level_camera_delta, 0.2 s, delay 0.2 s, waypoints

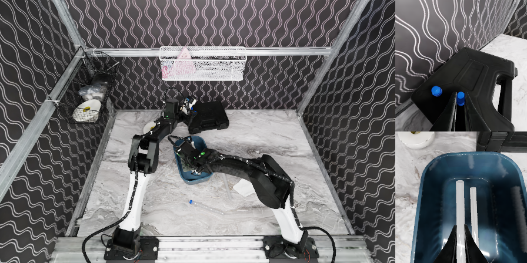R -35 826 478, -19 82 54, 96 3 28, 12. L -19 800 770, 66 40 64, 70 0 -72, 14. Camera 886, 0 78 62, 100 0 0

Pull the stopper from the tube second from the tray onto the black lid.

R504532502501502496488 L506502506502499499497
